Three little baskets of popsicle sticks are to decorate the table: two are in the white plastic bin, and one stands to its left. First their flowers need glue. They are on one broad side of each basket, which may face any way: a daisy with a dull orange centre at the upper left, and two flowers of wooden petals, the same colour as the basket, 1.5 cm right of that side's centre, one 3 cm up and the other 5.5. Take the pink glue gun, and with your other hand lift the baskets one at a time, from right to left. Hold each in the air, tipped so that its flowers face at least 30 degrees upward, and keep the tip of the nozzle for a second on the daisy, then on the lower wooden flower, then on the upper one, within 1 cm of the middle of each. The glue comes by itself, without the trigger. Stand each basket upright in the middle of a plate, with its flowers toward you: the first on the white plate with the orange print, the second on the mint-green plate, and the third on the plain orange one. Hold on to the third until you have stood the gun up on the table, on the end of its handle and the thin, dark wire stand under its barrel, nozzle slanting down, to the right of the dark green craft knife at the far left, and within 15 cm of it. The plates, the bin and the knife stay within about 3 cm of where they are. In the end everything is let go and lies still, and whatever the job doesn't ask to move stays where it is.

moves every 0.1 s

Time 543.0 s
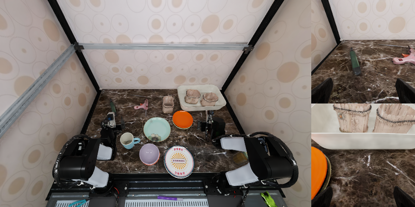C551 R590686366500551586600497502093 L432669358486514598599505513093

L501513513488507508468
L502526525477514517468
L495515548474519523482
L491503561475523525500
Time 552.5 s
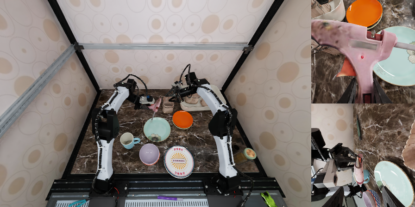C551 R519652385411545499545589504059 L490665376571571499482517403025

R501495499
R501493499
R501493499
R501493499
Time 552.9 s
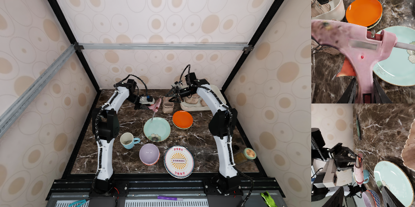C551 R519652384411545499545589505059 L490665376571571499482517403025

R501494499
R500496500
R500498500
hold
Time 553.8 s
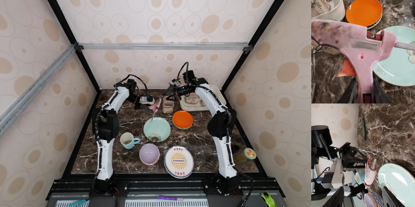C551 R513647383410543499543590511059 L490665376571571499483517403025

R468534503495499497500
R477539506494501496500
R489534508494503495500
R495529509496503496500
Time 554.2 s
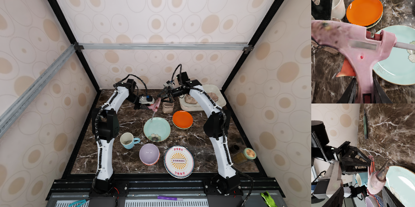C551 R506650382410543496542590511059 L490665376570571500483516403025

R497528508496503496500
R497528508496502496500
R497528507496502495500
R497526507496502495500
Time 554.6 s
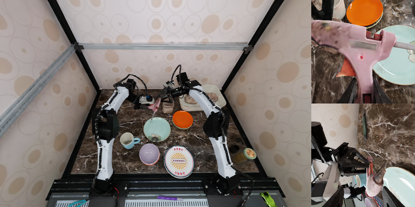C551 R505652383410544496543590510059 L490665376570571500483516403025

R499522505496502496460
R500513503498502497460
R501503501499501499460
R502500500500501499478
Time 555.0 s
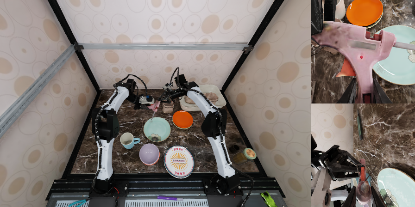C551 R505657384411546496545589507022 L490665376570571500483516403025

R502500500500501499479
R501500500500501499479
hold
L501499500501501500522
L501499500501501500522
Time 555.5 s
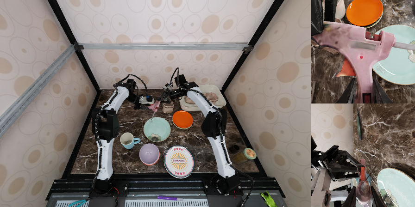C551 R505657384411546496545589506022 L490665376570571500483516403026

L501499500501501500520
R499491499
R498488498501498504490 L501501498
R498488497501498504490 L501501498
R498488497501498504490 L484498503501498506500
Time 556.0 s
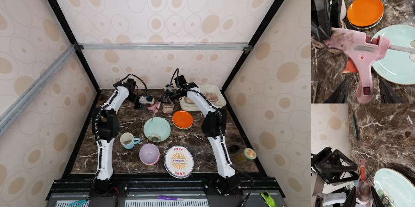C551 R506660385413549497549587505022 L490665377570571501483518403046

R498488498501498504490 L468495509503496512500
R498489498501498503490 L466478516517492524500
R499489498501499503490 L468468519528487534500
R499493499 L483459508538480538500
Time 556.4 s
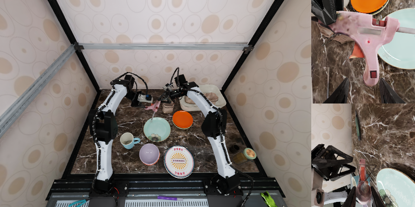C551 R505657384412547497547588506022 L484660379556582514482529406046

R500498499 L499446499548475536500
L508442492554467526500
L506441497560460516500
L499447502560452501500
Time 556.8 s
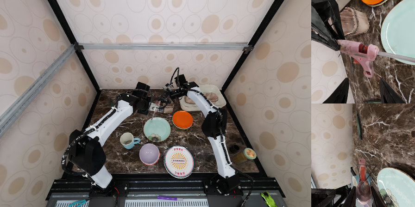C551 R505657384411546496546589506022 L493648365528577557482563424046

L497447503560449490500
L496454501557447478500
L496458497555447469500
L496473498548449464512
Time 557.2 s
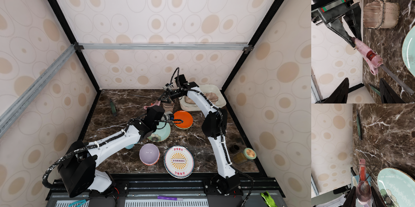C551 R505657384411546496546589506022 L499647359510547588503588452046

L495485499543451462512
L496505505534456466507
L495519506527461472500
L492519508521468478500
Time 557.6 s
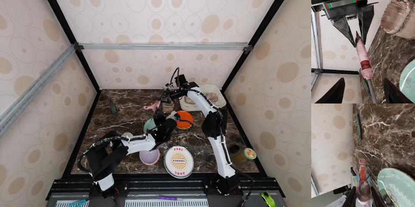C551 R505657384411546496546589506022 L505657360484519597534593487058

L493512510517474482500
L492495507515480484500
L490486503512485486500
L488485499510488489500
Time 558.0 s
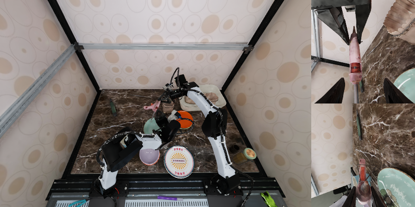C551 R505657384411546496546589506022 L506661362474513596542591499058

L488488498508490492500
L489490498507491494500
L490491498506491494500
L491493498505493496500
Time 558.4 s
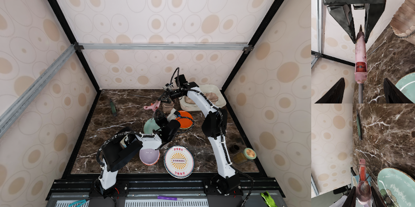C551 R505657384411546496546589506022 L505659362471511595546589504058

L493496498503494497500
L495499499502496499500
L498501499
L500502500
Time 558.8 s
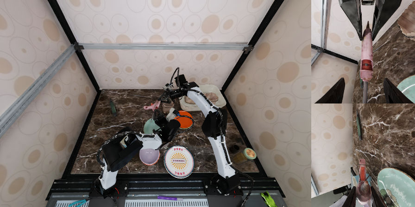C551 R505657384411546496546589506022 L503657362466508594549587510058

L501502500
hold
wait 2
L499503511497502502500
L497505522496503503500
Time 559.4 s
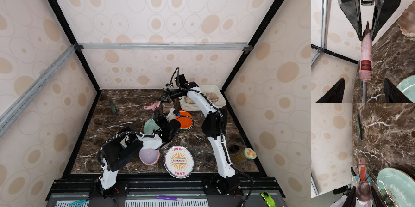C551 R505657384411546496546589506022 L504657362466508594549587510058

L492507531495502503500
L486508535496501503500
L486509530496500503500
L490508523497501503500
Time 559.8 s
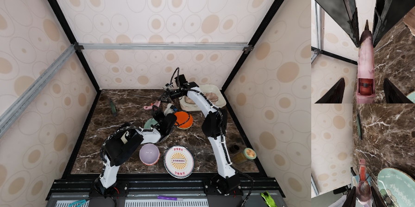C551 R505657384411546496546589506022 L500659372464510593547588509058

L497504514498502502500
L499502508498502501500
L500500505
L499500504
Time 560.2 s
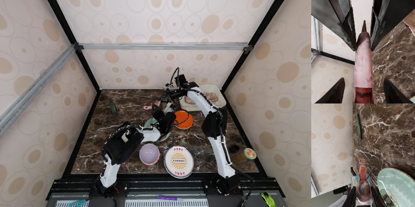C551 R505657384411546496546589506022 L500659374465511593547588508058

L498501504
L498502503
L498501503499501501460
L499500502500501501460
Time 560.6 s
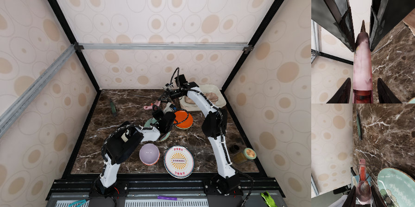C551 R505657384411546497546589506022 L499660374465511593547588507032

L499500501500501500460
L500500500500501501477
L500500500500501501477
L500500500500500501477
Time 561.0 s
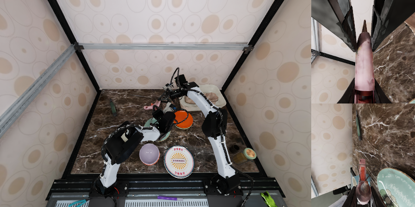C551 R505657384412546497546588506022 L499660374465511593547588507023

R500500499500499500525
R500500499500499500525
R500500499500499500521
L498501499
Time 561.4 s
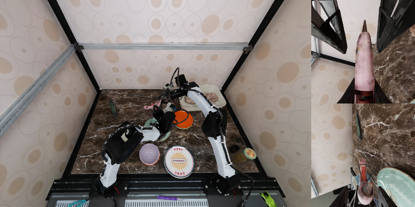C551 R505657384412547497546588505045 L500660375466512593545589505023

L498501499
L498501499
R515500498499499498500
R530498495498499496500
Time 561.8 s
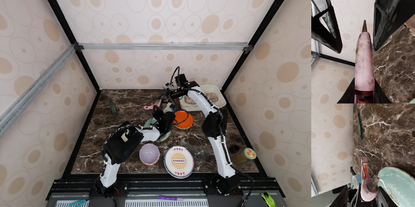C551 R506655383412547496546588507045 L500660375466512593545589505023

R551495504500505491500
R572496516501513486500
R586502520501521479500
R591507518501525473500
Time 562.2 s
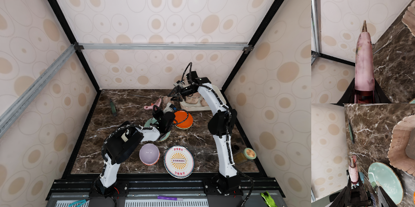C551 R527653388417556507556583501045 L500660375466511593546589506023

R591515513498528469500 L499508486486509504490
R590524514496530467500 L499518472472519510490
R592531515494532466500 L494507457463526509490
R595533515493534466500 L492486448461527504490
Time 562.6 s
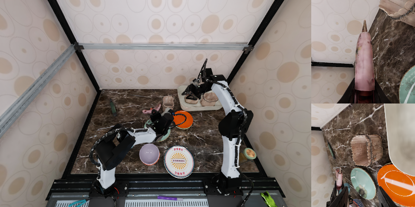C551 R553655392440576526575565484045 L497663367478531593537590479023

R599531514493536466500 L491476442459525498490
R600527513494536467500 L488481438456522498490
R600524511494537467500 L488485436452519497490
R599522509494537467500 L487483433450517496490
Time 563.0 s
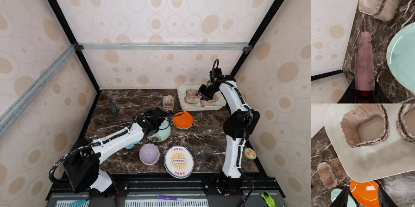C551 R581660396474589536581541457045 L495652354498563578534574442023

R596521508494535469500 L486475435452513493490
R592522510495534470500 L486467438455510491490
R583530510493531474500 L489465451464506490490
R574535508492528476500 L492469463472504491490
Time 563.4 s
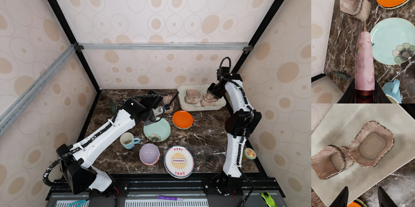C551 R605661400506592539573523436045 L492638345511584554537547420023

R560532507493523481500 L495489472479504496490
R549526505495519484500 L497502476484504499490
R535520501496514489500 L498506479488504500490
R524517498496510491500 L499501484492503500490
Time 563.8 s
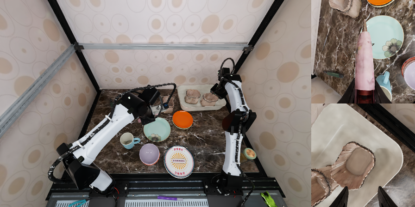C551 R615664403520591537567514427045 L491638341513589543537536414023

R517517497496508493500 L500498488495502499490
R514517498496507494500 L500496490496502499490
R513517498496507495500 L500496493498502499490
R513517498496506495500 L500496495
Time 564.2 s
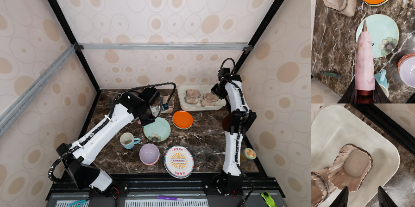C551 R617665402523591536565513425045 L491638339514591539536532413023

R511516498496505496500 L500497497
R509512498497504497500 L500497498
R506507499498503498500 L500497500
R504502499 L500497500
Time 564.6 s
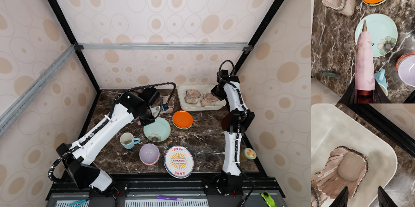C551 R619669402527591532563508422045 L491638339514591538536532412023

L500497500
R500497499 L500498500
R500497500 L500498500
R499497500 L500498500
R499497500 L500498500
R499497500 L500498501
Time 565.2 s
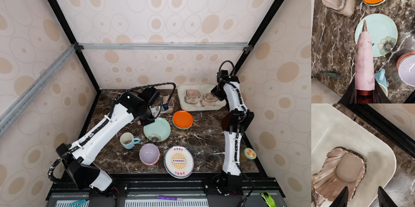C551 R619669402528591531562507422045 L491637339514591539535532412023

R499497500
R499497500
R499497500
R499497501
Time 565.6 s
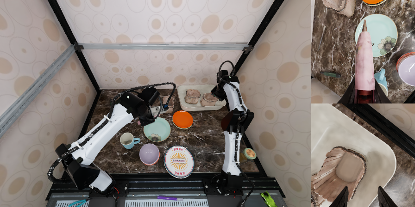C551 R619670401528591530562507422045 L491637339514591539535532412023

R499496501
R499496501
R499496501
R499496501
R499496501
R503506508503500500500
R506515515506501500500
R509528515504502500500
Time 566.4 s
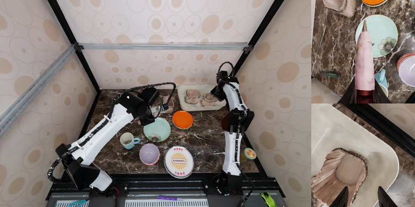C551 R620673403528591531562508422045 L491637339514591539535532412023

R511533514502502500500
R510527513
R508529510500501500500
R504530505
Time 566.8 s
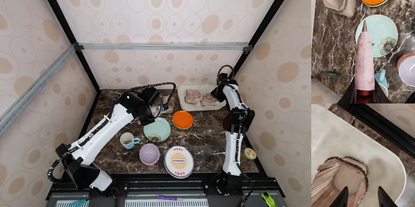C551 R623677405529590533560510421045 L491637339514591539535532412023

R502525504
R501522503
R501521502
R501520502
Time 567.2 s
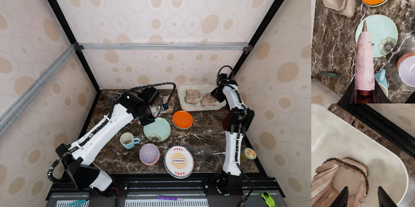C551 R623678406529590533560510421045 L491637339514591539535532412023

R501521502
R501519501498500501460
R501513500498500501460
R500505500499500501475
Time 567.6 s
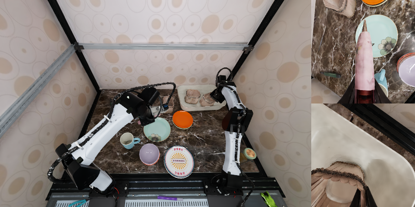C551 R624682406529590532560509421008 L491637339514591539535532412023

R499502499499500500493
R499502499499500500493
R499502499499500500493
R500493499501500500493
R500484499503500499493
R499469498506500498493
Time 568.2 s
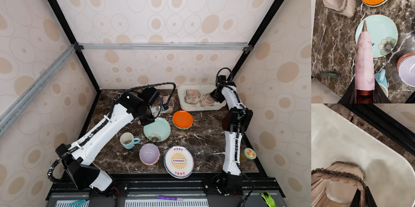C551 R624682406529590532560509421008 L491637339514591539535532412023

R500454497509500498493
R496431499513497498493
R493408504519493498493
R478394500521482500493
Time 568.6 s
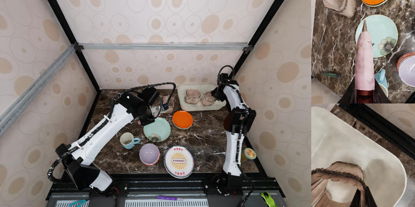C551 R623676406529589535561511422008 L491637339514591539535532412023

R463389494521472502493
R440414478513459505493
R424445465506450507493
R411475458500443509493
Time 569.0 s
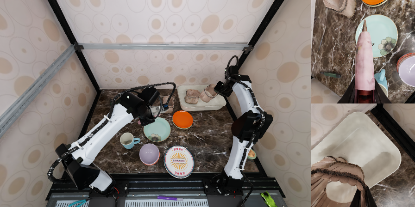C551 R610653398507586550583522449008 L491637339514591539535532412023

R403488458499440511493
R404490462501440513493
R405490460502440515493
R406490459502442518493
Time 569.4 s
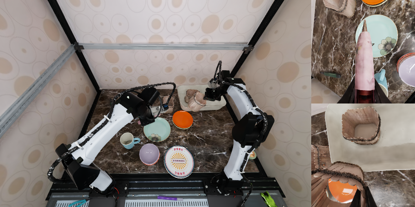C551 R583658388471588538595532498008 L491637339514591539535532412023

R407492457502444521493
R408496456501447523493
R409505455499450525493
R412514455496454525493
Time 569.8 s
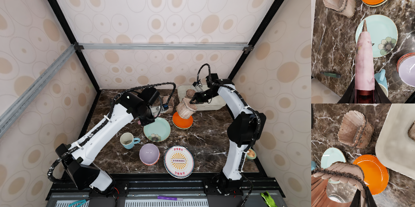C551 R557659379442580516577548542008 L491637339514591539535532412023

R416517454495458526493
R426512455495465524493 L500497499498499502490
R436507457495471523493 L501494498497498504490
R450501463495479520493 L501496499497498504490
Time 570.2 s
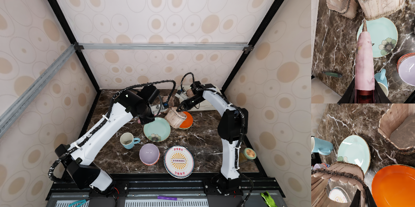C551 R537668370429570492552560560008 L491634339515590540536533413023

R460499468495484517493 L499505498496498505490
R475495477495490513493 L498513496495498506490
R484491484497494510493 L498513497495499505490
R490489488497497508493 L499511499496499504490
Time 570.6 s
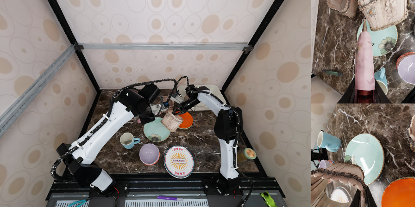C551 R529670365425563482540565564008 L491633339513591539536533413023

R492488489497497507493 L500510500497499504490
R493489489497498507493 L500508500497499503490
R493489489497498506493 L500504500
R494490489497498505493
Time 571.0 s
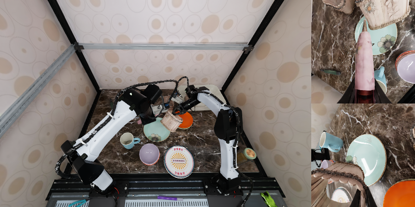C551 R528670364423561481537567564008 L491636339510592537536531412023

R495490492498498504493
R496491493499499503493
R498493496
R500495498
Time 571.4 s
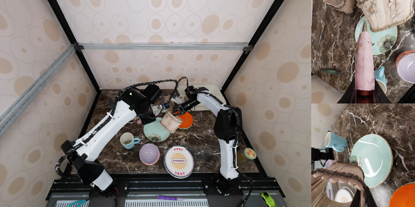C551 R527669363421558478534570563008 L491636339510592537536531412023

R501494500
R501494500
R501495500
R501497500
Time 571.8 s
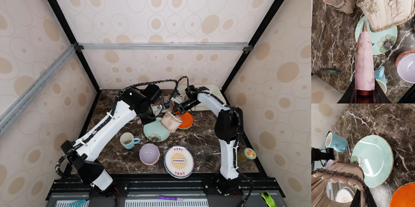C551 R527667362421558479534569564008 L491636339510592537536531412023

hold
R501502501
R500502501
R500502501
R500502501
R500502501
R500502501
R500502501
R500502501
R500502501
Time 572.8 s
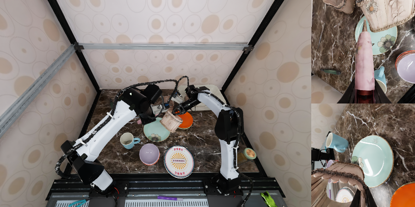C551 R527667362421558479534569564008 L491636339510592537536531412023

L507507503502500499490
R500502501 L514514506503499498490
L516521505502499499490
L515525503500500500490
L511519504
